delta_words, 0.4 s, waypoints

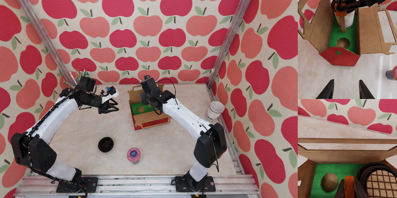R -12 611 543, -18 66 73, 97 -2 25, 14. L -190 614 469, 74 64 21, 28 0 -96, 37. Camera 861, -1 76 65, 100 2 0

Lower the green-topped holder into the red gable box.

R left 2 down 36 away 3 tipaway 4 tipleft 3 close 14 L right 1 tipaway 0 close 1
